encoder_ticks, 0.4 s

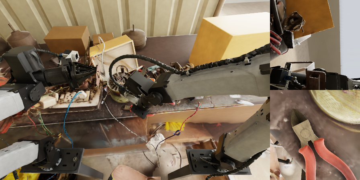R joints 58 96 55 -28 6 -1, 202 -15 47, 27 25 -93, 84 -53 10, 30. L joints -2 56 26 15 66 -71, 247 148 241, 36 -93 -10, -5 -13 99, 9. Camera -85 -5 552, 62 1 -79, 1 -100 -1
2708,3136,2668,1731,2112,2032,30,2029,2681,2349,2214,2803,1240,9

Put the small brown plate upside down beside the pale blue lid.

2534,2969,2602,1751,1821,2115,30,2029,2681,2349,2214,2803,1239,0
